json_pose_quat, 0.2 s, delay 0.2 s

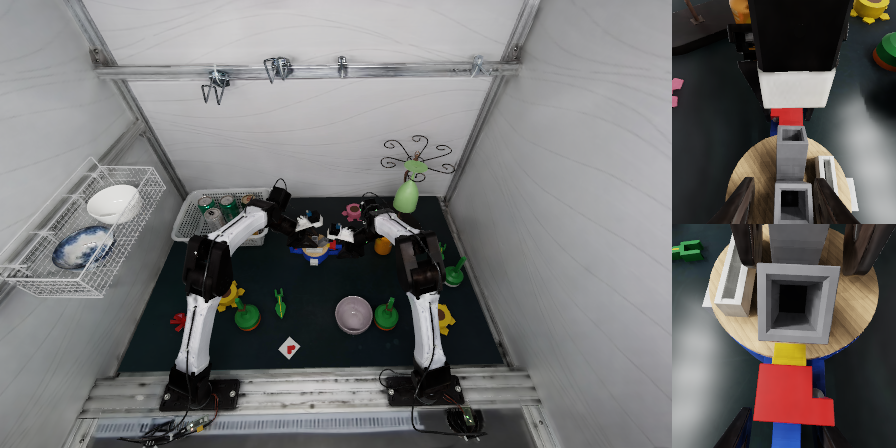R 435 -83 62, 1 70 -72, 100 -2 -1, 41. L 444 4 117, -4 -77 -63, -100 6 -1, 41. Camera -135 -60 882, 65 -1 -76, -2 -100 0
{"right": {"position": [0.435, -0.083, 0.062], "rotation": [0.267, -0.664, -0.646, -0.267], "gripper": 0.041}, "left": {"position": [0.444, 0.004, 0.117], "rotation": [0.309, 0.618, -0.659, 0.298], "gripper": 0.041}}

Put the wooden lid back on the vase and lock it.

{"right": {"position": [0.437, -0.082, 0.072], "rotation": [0.270, -0.661, -0.642, -0.278], "gripper": 0.042}, "left": {"position": [0.441, 0.006, 0.120], "rotation": [0.312, 0.621, -0.656, 0.295], "gripper": 0.042}}
